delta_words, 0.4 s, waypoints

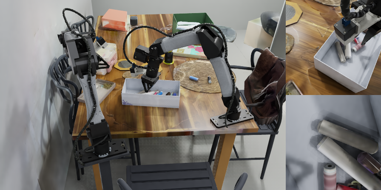R 20 808 1142, -18 98 3, 45 6 89, 29. L -183 671 1152, 79 55 28, 41 -12 -91, 37. Camera 873, 0 60 80, 100 1 0

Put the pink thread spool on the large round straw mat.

R right 3 down 40 near 8 tipnear 1 ccw 1 tipright 1 L open 1
